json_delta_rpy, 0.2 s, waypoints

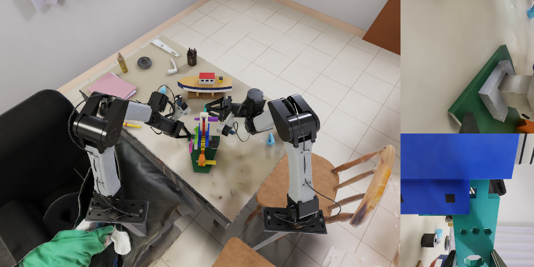R 384 4 120, 2 100 -1, -4 1 100, 32. L 316 81 24, 0 -77 -64, -50 -56 66, 0. Camera -189 0 857, 53 3 -85, 5 -100 -1

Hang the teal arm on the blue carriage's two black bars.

{"right": {"position": {"x": 1.1, "y": -0.8, "z": -24.0}, "rotation": {"roll": -0.7, "pitch": 3.5, "yaw": -0.5}, "grip": 0.00}, "left": {"position": {"x": -3.8, "y": 3.0, "z": -10.6}, "rotation": {"roll": 2.2, "pitch": 1.4, "yaw": 0.6}}}
